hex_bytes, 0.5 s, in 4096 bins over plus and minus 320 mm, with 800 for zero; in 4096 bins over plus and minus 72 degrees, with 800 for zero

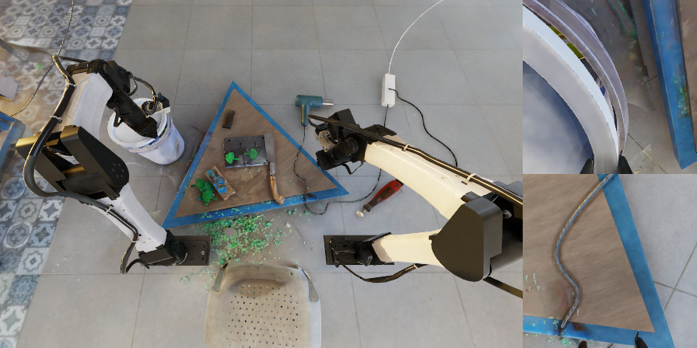R 226 612 248, -6 98 18, 94 0 35, 27. L -388 575 339, 1 100 -4, 80 -3 -60, 13. Camera 799, 0 95 31, 100 0 0

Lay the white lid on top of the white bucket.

800800800800800800B1A7FC7F482C806801802FFF
